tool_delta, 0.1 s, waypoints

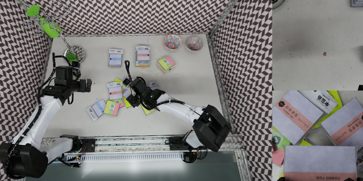R -20 814 264, -42 84 35, 66 1 75, 76. L -297 754 318, 6 83 55, 99 0 -11, 94. Camera 891, 0 94 34, 100 0 0

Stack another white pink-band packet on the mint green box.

R563610493467498550490 L500500500501500500501
